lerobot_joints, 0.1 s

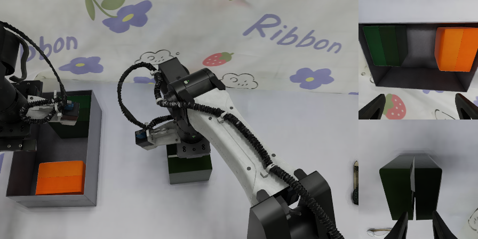R joints 30 95 81 -74 2 -68, 264 -82 138, 3 -2 -100, 99 15 3, 33. L joints 3 86 88 -87 -1 88, 265 247 212, 9 1 -100, -99 -9 -9, 93. Camera -12 -66 826, 44 2 -90, 4 -100 0
{"right_j1.pos": 30.1, "right_j2.pos": 95.4, "right_j3.pos": 80.8, "right_j4.pos": -74.2, "right_j5.pos": 1.7, "right_j6.pos": -68.3, "right_grip.pos": 35, "left_j1.pos": 3.4, "left_j2.pos": 85.9, "left_j3.pos": 87.8, "left_j4.pos": -86.8, "left_j5.pos": -0.6, "left_j6.pos": 88.3, "left_grip.pos": 99}

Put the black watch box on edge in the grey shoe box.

{"right_j1.pos": 31.5, "right_j2.pos": 95.0, "right_j3.pos": 80.6, "right_j4.pos": -72.2, "right_j5.pos": 1.8, "right_j6.pos": -65.8, "right_grip.pos": 59, "left_j1.pos": 3.4, "left_j2.pos": 85.9, "left_j3.pos": 87.8, "left_j4.pos": -86.8, "left_j5.pos": -0.6, "left_j6.pos": 88.3, "left_grip.pos": 100}
